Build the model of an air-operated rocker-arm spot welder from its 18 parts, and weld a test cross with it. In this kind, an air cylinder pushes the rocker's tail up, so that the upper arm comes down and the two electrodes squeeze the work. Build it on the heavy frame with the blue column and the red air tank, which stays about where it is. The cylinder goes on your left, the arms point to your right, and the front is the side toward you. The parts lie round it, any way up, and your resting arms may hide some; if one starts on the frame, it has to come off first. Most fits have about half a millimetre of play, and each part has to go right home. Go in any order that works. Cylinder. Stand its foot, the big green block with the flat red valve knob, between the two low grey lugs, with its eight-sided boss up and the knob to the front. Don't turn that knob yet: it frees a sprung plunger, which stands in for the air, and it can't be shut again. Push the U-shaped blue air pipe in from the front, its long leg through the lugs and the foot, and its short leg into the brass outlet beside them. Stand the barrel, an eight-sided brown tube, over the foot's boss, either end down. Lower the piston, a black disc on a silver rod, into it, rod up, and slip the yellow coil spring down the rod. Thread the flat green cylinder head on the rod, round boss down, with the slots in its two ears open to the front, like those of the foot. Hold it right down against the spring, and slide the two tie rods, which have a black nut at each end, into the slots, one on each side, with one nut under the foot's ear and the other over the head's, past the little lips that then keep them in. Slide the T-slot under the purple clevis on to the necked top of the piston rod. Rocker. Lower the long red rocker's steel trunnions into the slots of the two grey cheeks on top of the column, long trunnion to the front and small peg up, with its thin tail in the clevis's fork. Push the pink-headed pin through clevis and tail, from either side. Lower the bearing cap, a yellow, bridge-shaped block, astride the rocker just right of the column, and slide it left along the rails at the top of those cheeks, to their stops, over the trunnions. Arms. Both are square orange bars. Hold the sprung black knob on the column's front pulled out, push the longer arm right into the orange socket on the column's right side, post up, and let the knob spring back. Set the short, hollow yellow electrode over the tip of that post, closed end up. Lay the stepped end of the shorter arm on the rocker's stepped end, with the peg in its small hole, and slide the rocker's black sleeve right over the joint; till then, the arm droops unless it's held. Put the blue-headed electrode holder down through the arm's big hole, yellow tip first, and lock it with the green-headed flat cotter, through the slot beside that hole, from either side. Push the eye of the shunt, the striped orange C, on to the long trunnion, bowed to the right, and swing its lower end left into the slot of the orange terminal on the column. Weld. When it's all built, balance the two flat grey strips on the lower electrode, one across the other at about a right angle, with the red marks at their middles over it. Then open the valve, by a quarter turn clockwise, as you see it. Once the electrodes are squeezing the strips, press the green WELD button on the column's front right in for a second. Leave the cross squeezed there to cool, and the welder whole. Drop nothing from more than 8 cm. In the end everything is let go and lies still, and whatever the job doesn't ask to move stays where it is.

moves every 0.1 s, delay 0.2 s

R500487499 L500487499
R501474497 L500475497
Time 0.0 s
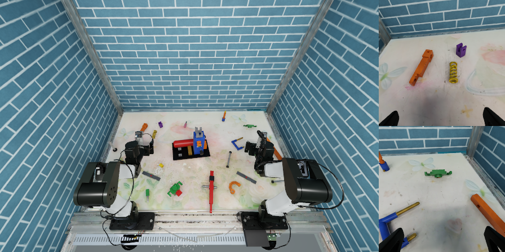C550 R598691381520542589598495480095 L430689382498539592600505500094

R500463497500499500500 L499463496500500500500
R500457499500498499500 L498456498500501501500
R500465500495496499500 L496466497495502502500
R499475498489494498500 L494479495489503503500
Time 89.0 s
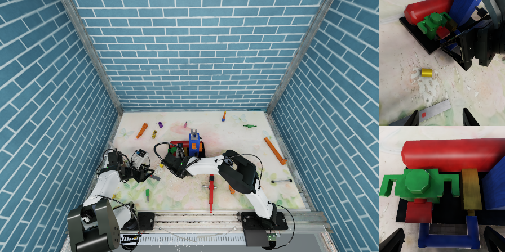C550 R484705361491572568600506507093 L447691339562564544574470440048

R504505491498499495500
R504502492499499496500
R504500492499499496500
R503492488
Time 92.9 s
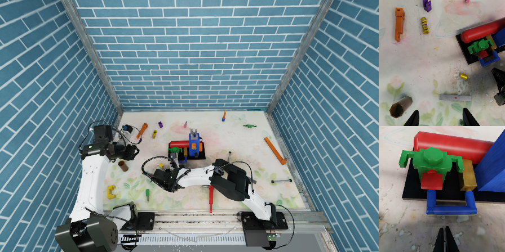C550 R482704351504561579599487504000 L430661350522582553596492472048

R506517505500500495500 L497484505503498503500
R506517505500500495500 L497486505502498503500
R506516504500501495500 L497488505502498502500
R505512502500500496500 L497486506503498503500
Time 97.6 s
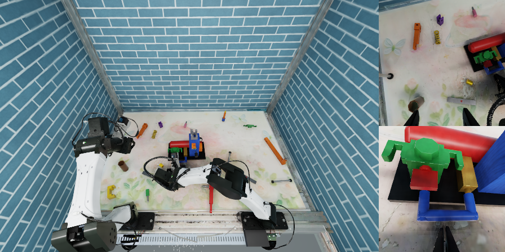C550 R484708354508561579598482504000 L427649353514579560597500477048

R494501507
R493501507
R493502507
R494502507
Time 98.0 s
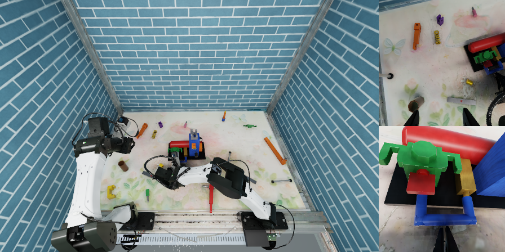C550 R484708355509560579598481504000 L427649353514579560597500477048

R494503507
R494503507
R493503507
R493504507
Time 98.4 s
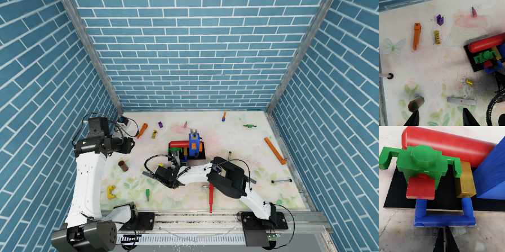C550 R485708356509560579598481504000 L427649353514579560597500477048

R493504507
R493505505
R493505505
R493505505
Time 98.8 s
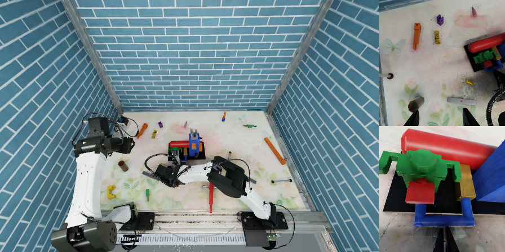C550 R484707357509560580598481504000 L427649353514579560597500477048

R493505505
R493505504
R493505504
R500500500500500500500
hold
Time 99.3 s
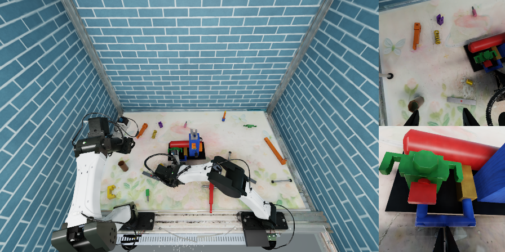C550 R484707357508561579598481504000 L427650353514579560597500477048

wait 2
R500501497
R499501494
R499502492
R499502491
R501503487
R501504482
R501504482
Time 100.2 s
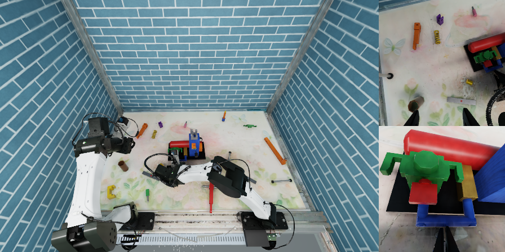C550 R484707357508561579598482504000 L427650353514579560597500477048

R503505481
R505505483
R507505484500501497500
R507505484500501497500
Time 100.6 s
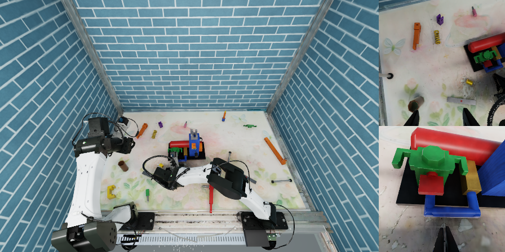C550 R482707354506561579599485504000 L427650353514579560597500477048

R508506483500500497500
R509506483500500496500
R510506485500500495500
R509504488500500496500
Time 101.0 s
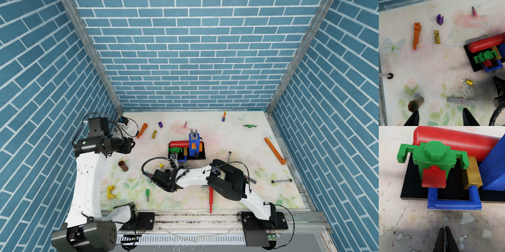C550 R481708351505561579599486504000 L427650353514579560597500477048

R510504491500501495500
R510504492501501495500
R510503492501500495500
R509503492500500495500
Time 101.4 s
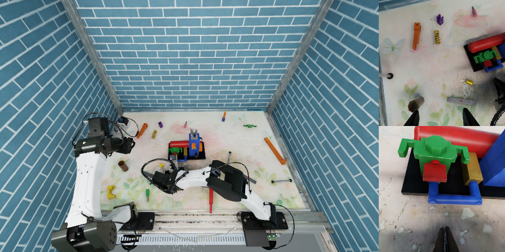C550 R481708350505561579599486504000 L427650353514579560597500477048

R508504492500500496500
R506502495
R504501498
R502500500
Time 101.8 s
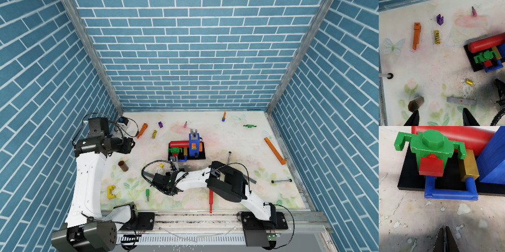C550 R483709348507561579599483504000 L427650353514579560597500477048

hold
hold
hold
R505499499496499498500 L501504511500497498460
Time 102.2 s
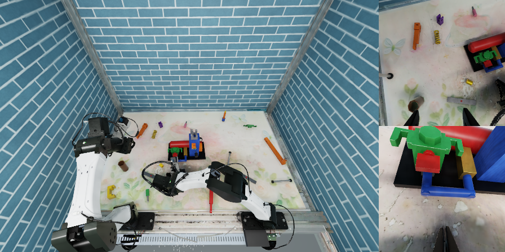C550 R484709348508560579598482504000 L427650353514579560597500477048

R511499498493498495500 L502509522500493496460
R517495496489498494500 L507520529498492494471
R518490495487497494500 L510527532497492494492
R517487495486497496500 L511528531497492494500
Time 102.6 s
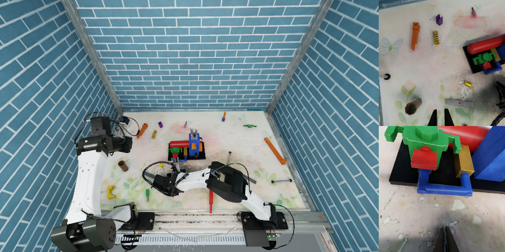C550 R486709347510561578598479504000 L428652355515579559598496479004

R524485494484497496500 L513528528497493495500
R530484490481497495500 L515528526497493495500
R533484488480497494500 L516529524497493496500
R534481487479497495500 L517531521496493496500
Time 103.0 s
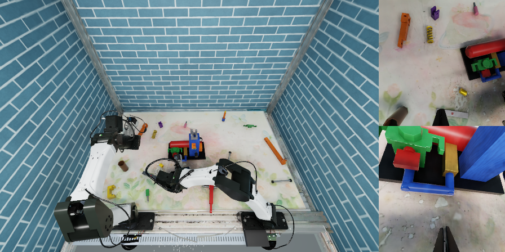C550 R492704346512568572596475507000 L434663362519583553598488484000

R536482485479497496500 L517532519496493496500
R538484483479497496500 L517532517496493496500
R538484482479497497500 L519533515496493497500
R538485482478497498500 L520533513496494498500
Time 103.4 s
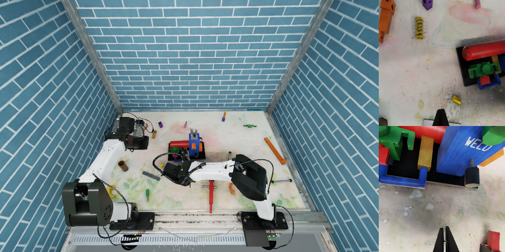C550 R503696345515577562596473511000 L441674367522585547598482488000

R537486483478496498500 L520534511496494498500
R538486487479496500500 L519534507495494498500
R539486490479495502500 L519535505495494499500
R535488492480495503500 L517531503496495499500
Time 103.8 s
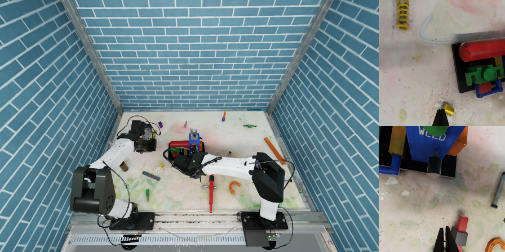C550 R515689342516585549595473515000 L448686368524588541597477493000

R532487497482494505500 L513526502497496500500
R529488502484493507500 L510522502497497500500
R526489503486493508500 L508518502498497501500
R525488506489493510500 L507518501498498501500
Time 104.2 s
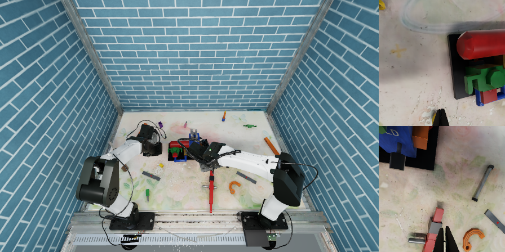C550 R528683344514592538596479517000 L454696367525590536597475496000

R523486508491492511500 L506518500498498501500
R522486510492492512500 L505517500
R523484510495491512500 L505517500
R523484509496490513500 L505516500
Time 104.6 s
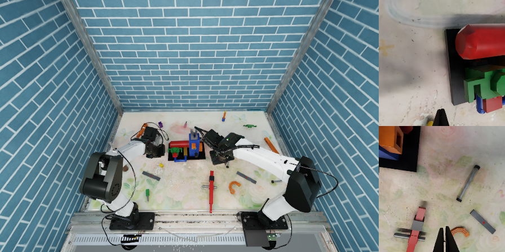C550 R539678349507595532598487518000 L457701367525591534597474497000

R522483508498489513500 L504515501499498502500
R522482507500489513500 L503516499498499502500
R522482506502489512500 L502517496497500503500
R521481505503489512500 L502517493497501503500
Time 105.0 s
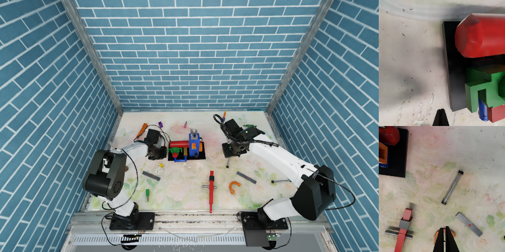C550 R553671354498595532598496518000 L460705366525591532596474498000

R522479504506488511500 L500513495497501503500
R522478502508487511500 L499508498
R521478501509487510500 L498505500
R520476501511487509500 L498504500
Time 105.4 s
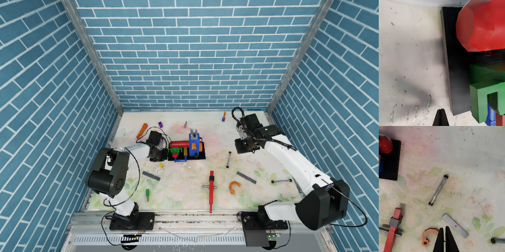C550 R564666356493593536598500519000 L461709365525592530597474497000

R519475500512487508500 L498503500
R518475499513487507500 L498503500
R506482500510487506500 L498503500
R503485499509490505500 L499502500
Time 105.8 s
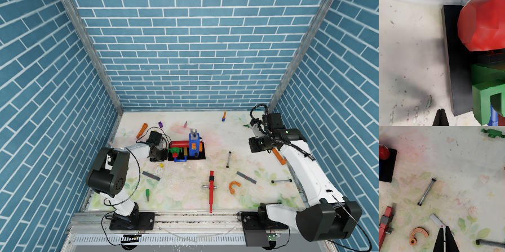C550 R577659356488588545598502522000 L461709365525592529597475497000

R503488499508493505500
R506487499508495504500
R502488501507495504500
R499490502507495504500
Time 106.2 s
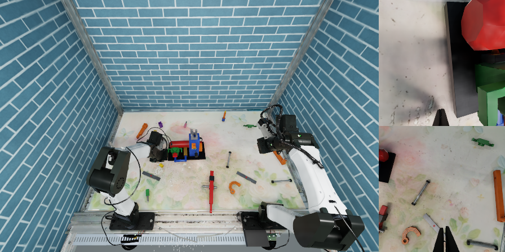C550 R583655354488585551597500523000 L460710364523593529597476498000

R498491503506495505500
R500490503506496505500
R499489504507496504500
R498489504507495504500
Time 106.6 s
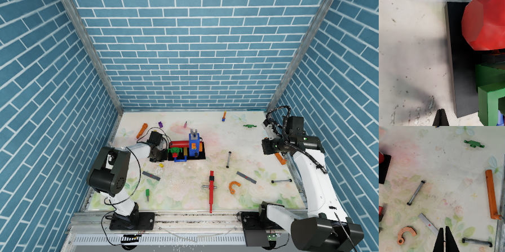C550 R587654353490583554598499521000 L460710364523593529597477498000

R497489504507495504500
R498490504506495504500
R496491505506495504500
R494492505505495504500
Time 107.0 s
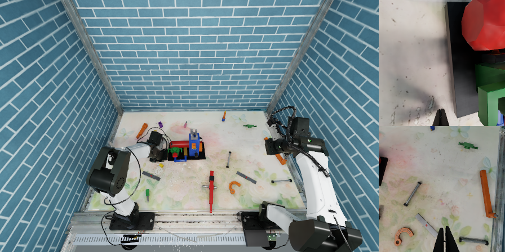C550 R589652352491582556598498519000 L460710364523593529597477498000

R491493506505494505500
R491493506505494505500
R491494506505494505500
R491494506505494504500
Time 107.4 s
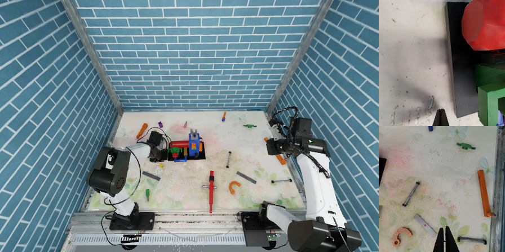C550 R590652352492582557598497518000 L460710364523593529597476498000

R492494506504495504500
R493494506504496503500
R496495506503497502500
R498496505503499501500
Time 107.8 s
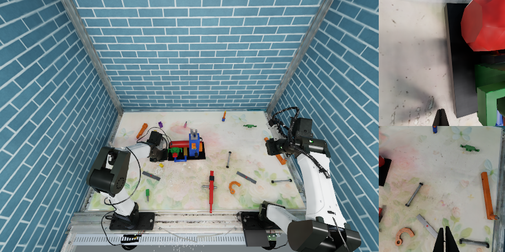C550 R589651352488581558598500522000 L460710365523593529597476498000

R500497504
R501498502
hold
hold
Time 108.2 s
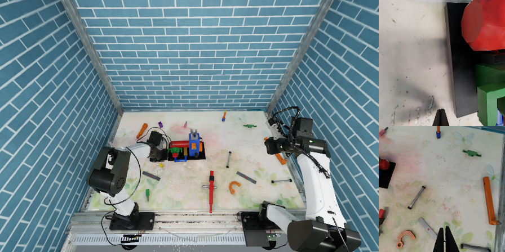C550 R588650353485579560597500524000 L460710365523593529597477498000

hold
L502501500
L504502501
L506503500
L506504501
L506503501
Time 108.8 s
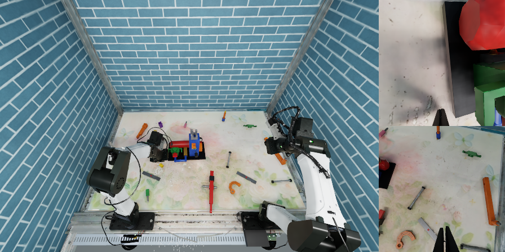C550 R588650353485579560597500524000 L461710364523593529597476497000

L506501503
L506500504
L506500504
L506500504
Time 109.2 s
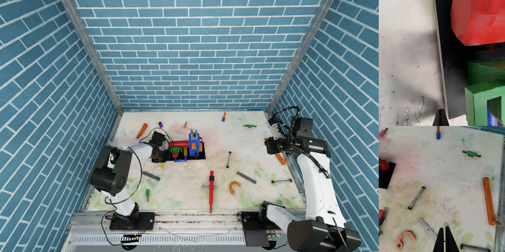C550 R588650353485579560597500524000 L464711363524593527597476497000

L507500504
L510500504
L512500504
L514499503
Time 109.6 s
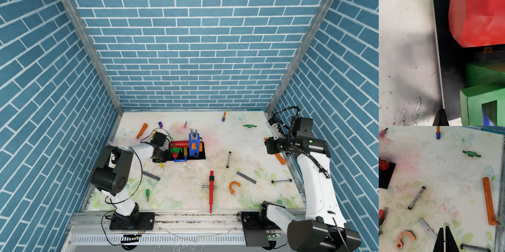C550 R588650353485579560597500524000 L464711364521594528598478498000

L516498503502502497500
L518498503502502496500
L520497503501503495500
L522497503501503494500
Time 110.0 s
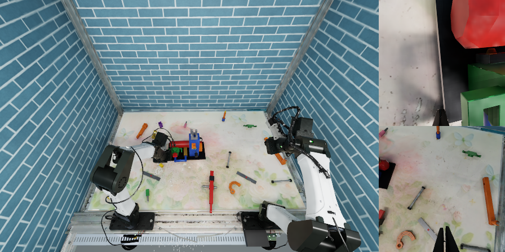C550 R588650353485579560597500523000 L464711364518594528598481500000

L525497503501503493500
L527497503502503493500
L529497503502504492500
L529496503502504491500
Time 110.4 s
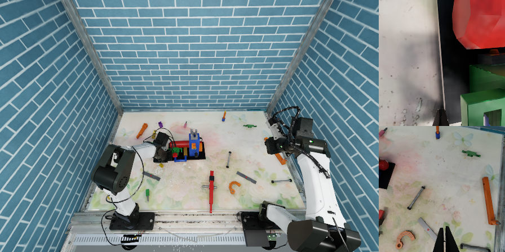C550 R588650353486579560597500523000 L464711364515595528599484501000

L529496503502505490500
L529496503502505489500
L529496503502506489500
L529496503502506489500
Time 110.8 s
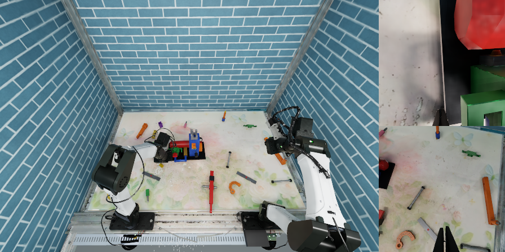C550 R588650353486579560597500523000 L464712364513595528599486502000

L529496503502506489500
L529496503502506489500
L529496503502506489500
L532496503502506488500
L534495503502506488500
L537495503502507487500
L539495504502507486500
L541494504502508485500
L544494504502508484500
L546494504502509483500
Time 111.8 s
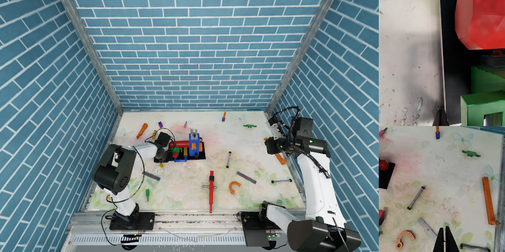C550 R588650353486579560597500523000 L464712364512595528599487503000

L547493504502509483500
L548493505503509482500
L549493505503509481500
L550492505503509481500
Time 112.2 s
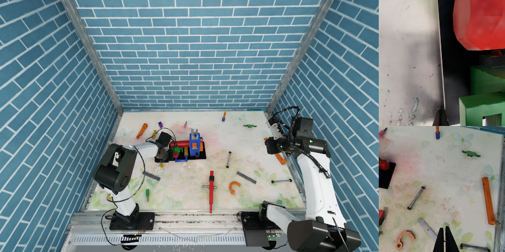C550 R588650353486579560597500523000 L465712364512595528599487502000

L551492505503510481500
L553492505503510480500
L554491505503511480500
L552491505503511480500
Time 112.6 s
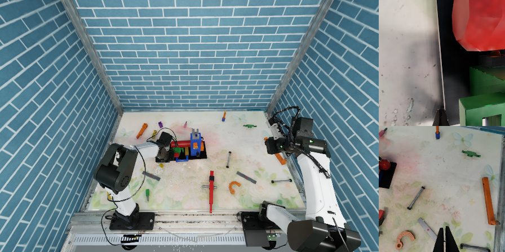C550 R588650353486579560597500523000 L466712364513595527599486503000

L550491505503511480500
L549491505504511481500
L548492505504511481500
L548491505504511481500
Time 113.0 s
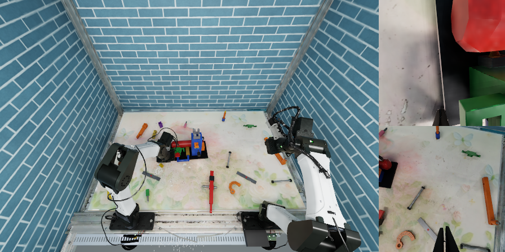C550 R588650353486579560597500523000 L467712364514595527599485503000

L548491505504511481500
L548491505504511481500
L548492505504511481500
L550491505504511481500
L553491505504511481500
L555491505504511481500
L556491505504511481500
L556491505504511481500
L554490505504510482500
L551491506504510482500
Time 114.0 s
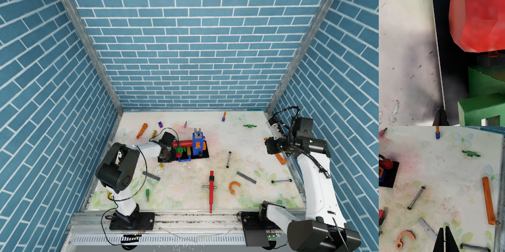C550 R588650353486579560597500523000 L470712364515595527599484503000

L548491506504510482500
L545491506504510483500
L544491506504510483500
L544491506504510483500
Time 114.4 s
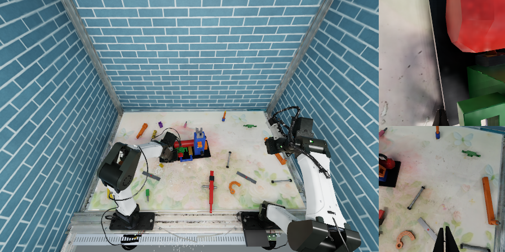C550 R588650353486579560597500523000 L472712364516595527599483502000

L544490506504510483500
L544491506504510483500
L544491506504510483500
L534491505503508486500
L524492504503506489500
L515493503502505491500
L506493502501503494500
L497494500501502497500
L488494499500500500500
L487488499
L487481499
L488475499
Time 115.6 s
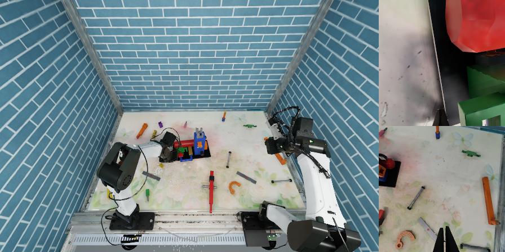C550 R588650353486579560597500523000 L471711364517595526598482502000

L490471501
L490472500
L490473499
L492481497
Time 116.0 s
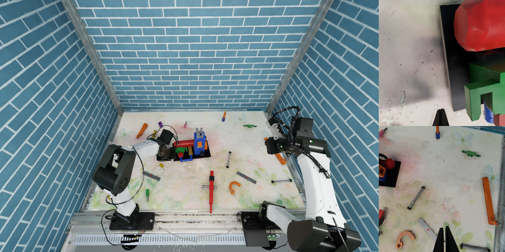C550 R588650353486579560597500523000 L469706364516595526598483502000

L494487497
L495492497
L496494499
L496493500
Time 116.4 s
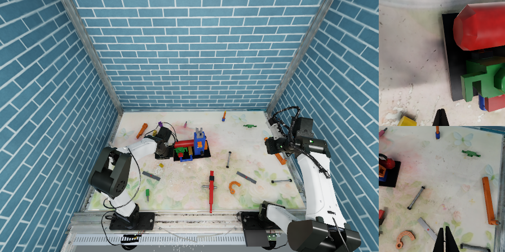C550 R588650353486579560597500523000 L467702363516595525598483502000

L497493501
L497493501
L499496500
hold
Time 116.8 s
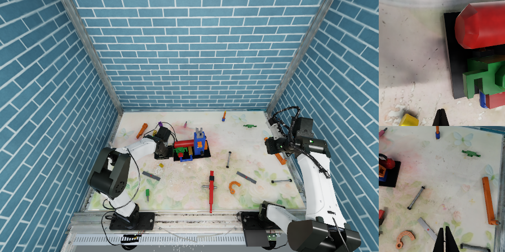C550 R588650353486579560597500523000 L467701363516595526598483502000

hold
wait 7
L490500496498496502540
L481499493496493503540
L468494492495488504540
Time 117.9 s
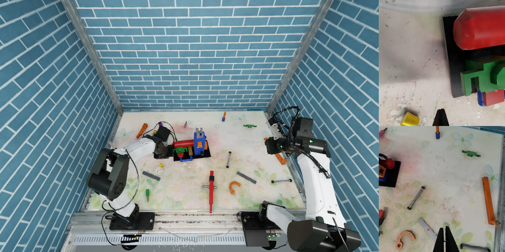C550 R588650353486579560597500523000 L466700363517595527598482502007

L459489492495485504519
L462489493496486504512
L462488491496485504500
L461487490496484504500
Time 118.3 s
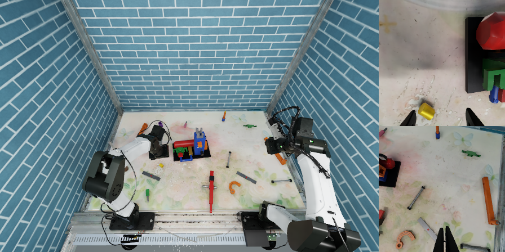C550 R588650353486579560597500523000 L458698362513596525598484512056

L462487490496485504500
L460485489496484504500
L460484487496484504500
L462484488497484504500
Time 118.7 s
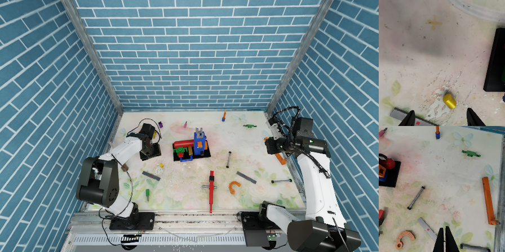C550 R588650353486579560597500523000 L446694360507597523595486527057

L462481487497484504500
L462480485497483504500
L465481485497484504500
L463481484498483505500
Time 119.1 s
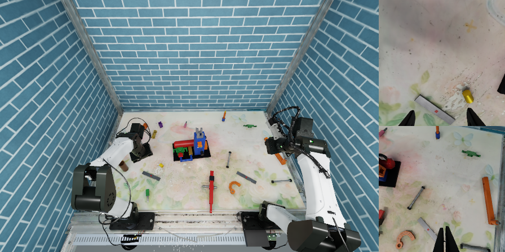C550 R588650353486579560597500523000 L435690356502598521590489543057

L462482483499483505500
L463484485500484505500
L462489490502485507500
L464495495503486508500
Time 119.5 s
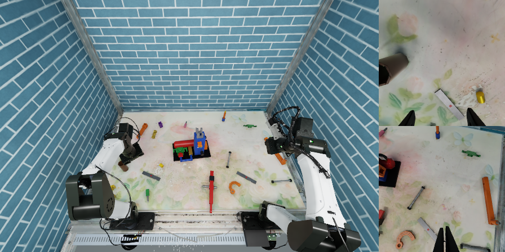C550 R588650353486579560597500523000 L423685351496598520581492558057

L465500497503487509500
L471502498502489508500
L478506497501492506500
L484507496500494504500
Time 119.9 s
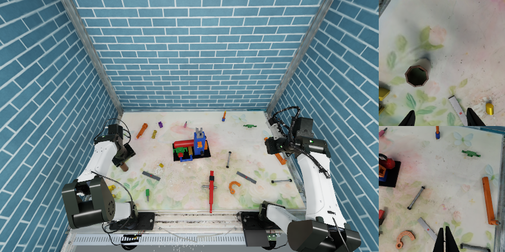C550 R588650353486579560597500523000 L412683348487597521573495569057

L487509495499495503500
L489508495499495502500
L490507497499496502500
L490507496499496502500
